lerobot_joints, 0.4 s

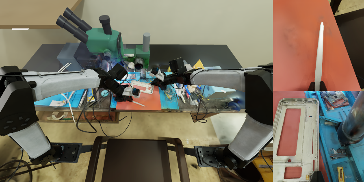R joints 26 121 74 -6 -36 -38, 399 -94 21, 18 74 -64, 97 -24 -1, 1. L joints -41 120 82 -36 32 61, 278 44 20, -16 -55 -82, -96 28 0, 8. Camera 53 -2 541, 48 2 -87, 2 -100 -1
{"right_j1.pos": 25.9, "right_j2.pos": 120.6, "right_j3.pos": 73.5, "right_j4.pos": -6.1, "right_j5.pos": -36.1, "right_j6.pos": -37.5, "right_grip.pos": 1, "left_j1.pos": -40.7, "left_j2.pos": 119.7, "left_j3.pos": 82.4, "left_j4.pos": -36.5, "left_j5.pos": 31.6, "left_j6.pos": 60.7, "left_grip.pos": 8}

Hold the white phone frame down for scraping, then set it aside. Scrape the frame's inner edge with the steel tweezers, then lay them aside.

{"right_j1.pos": 32.3, "right_j2.pos": 107.0, "right_j3.pos": 59.8, "right_j4.pos": 0.7, "right_j5.pos": -26.4, "right_j6.pos": -25.9, "right_grip.pos": 0, "left_j1.pos": -39.6, "left_j2.pos": 106.8, "left_j3.pos": 73.9, "left_j4.pos": -31.4, "left_j5.pos": 32.1, "left_j6.pos": 50.6, "left_grip.pos": 0}
